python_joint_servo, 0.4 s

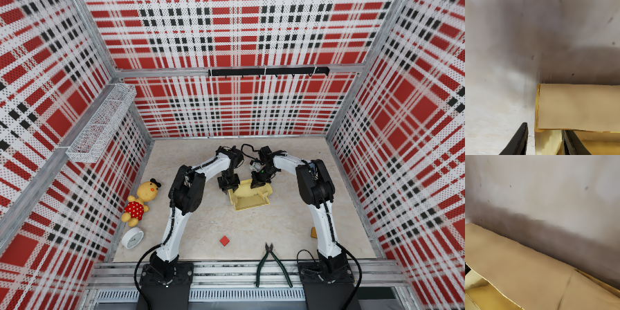R joints 22 133 97 -49 -32 7, 387 -55 15, -13 52 -84, 23 -81 -54, 0. L joints -33 133 108 -69 6 -45, 352 64 31, -13 -4 -99, 23 -97 1, 36. Camera -123 35 884, 64 1 -77, 0 -100 -2
right.servo_j([0.382, 2.322, 1.696, -0.858, -0.558, 0.130])
right.gripper.move(0.000)
left.servo_j([-0.572, 2.326, 1.881, -1.212, 0.097, -0.788])
left.gripper.move(0.036)

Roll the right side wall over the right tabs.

right.servo_j([0.388, 2.333, 1.697, -0.874, -0.513, 0.132])
left.servo_j([-0.576, 2.312, 1.870, -1.204, 0.076, -0.777])
